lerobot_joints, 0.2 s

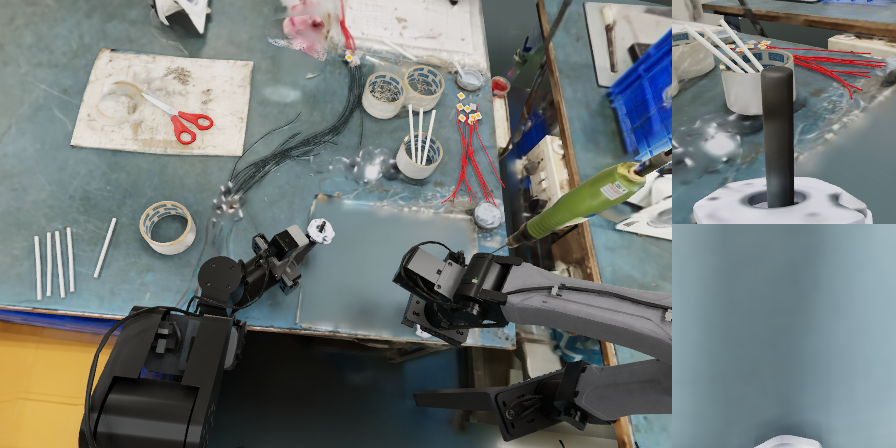R joints 43 94 53 -49 0 81, 183 -128 14, -2 -1 -100, -61 -79 2, 56. L joints -21 119 36 80 45 7, 356 44 92, 39 -92 -5, -92 -39 -8, 7. Camera 128 152 744, 35 -22 -91, -26 -96 13
{"right_j1.pos": 43.5, "right_j2.pos": 94.2, "right_j3.pos": 53.1, "right_j4.pos": -49.4, "right_j5.pos": 0.3, "right_j6.pos": 81.2, "right_grip.pos": 61, "left_j1.pos": -21.5, "left_j2.pos": 119.2, "left_j3.pos": 36.2, "left_j4.pos": 79.7, "left_j5.pos": 44.9, "left_j6.pos": 6.7, "left_grip.pos": 7}

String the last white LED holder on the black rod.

{"right_j1.pos": 43.5, "right_j2.pos": 94.0, "right_j3.pos": 52.9, "right_j4.pos": -49.3, "right_j5.pos": 0.3, "right_j6.pos": 81.1, "right_grip.pos": 61, "left_j1.pos": -21.5, "left_j2.pos": 119.2, "left_j3.pos": 36.2, "left_j4.pos": 79.7, "left_j5.pos": 44.9, "left_j6.pos": 6.7, "left_grip.pos": 0}
